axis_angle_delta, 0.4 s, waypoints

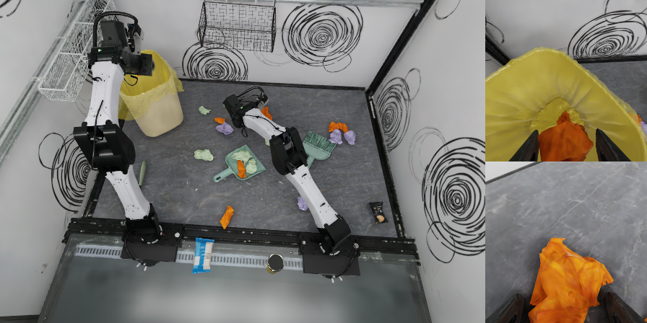R 538 -55 13, 61 -46 -64, -60 -80 0, 74. L 514 364 303, 71 -4 -71, -6 -100 0, 48. Camera -198 -13 945, 48 2 -88, 6 -100 1

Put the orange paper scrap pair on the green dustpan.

right position: 0.0 0.0 -0.2; rotation: -0.10 -0.31 -0.94 0.3; gripper: 1.7
left position: -0.1 -1.3 3.5; rotation: -0.06 -0.68 0.73 7.9; gripper: 8.6
